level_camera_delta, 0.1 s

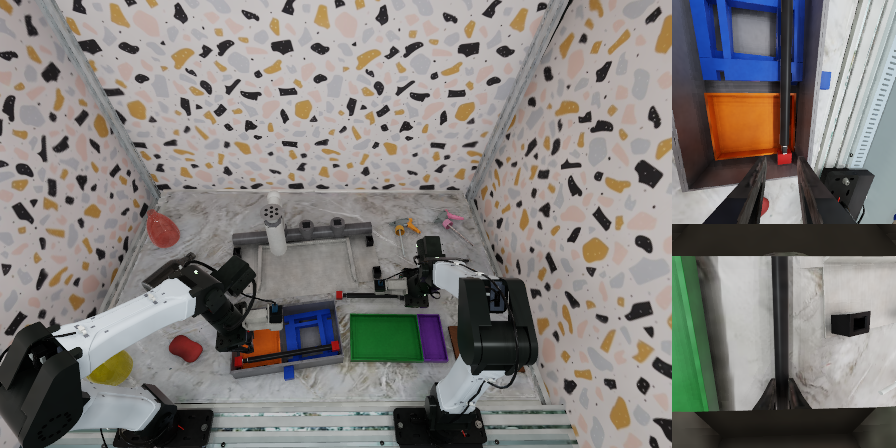R 200 853 454, -26 93 25, 0 -26 97, 14. L -192 775 284, 28 95 -12, 18 -18 -97, 30. Camera 873, 1 77 64, 100 -1 0

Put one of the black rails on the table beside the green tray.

R498508486496499501514 L500500500500500500500
